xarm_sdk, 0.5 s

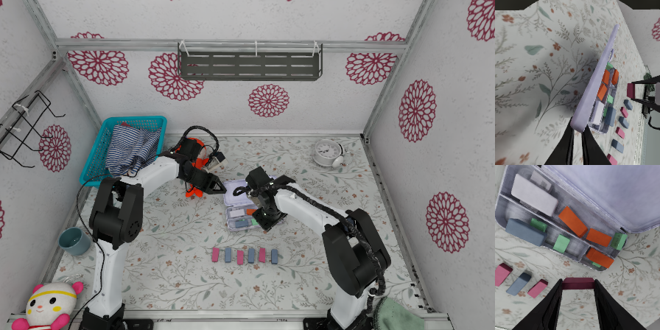R 310 -127 66, 19 -1 -98, 63 -77 13, 44. L 431 32 63, 1 -72 -69, -64 -53 55, 11. Camera -111 -50 875, 63 -1 -78, -1 -100 0
right.set_servo_cartesian([309.9, -127.5, 66.4, 172.2, -8.0, 40.2])
right.set_gripper_position(411)
left.set_servo_cartesian([430.7, 32.0, 62.8, 141.5, -27.7, -29.9])
left.set_gripper_position(101)

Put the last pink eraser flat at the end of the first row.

right.set_servo_cartesian([225.3, -158.2, 77.2, 178.4, 13.0, 76.1])
right.set_gripper_position(309)
left.set_servo_cartesian([430.7, 31.8, 62.9, 141.4, -27.8, -29.9])
left.set_gripper_position(55)
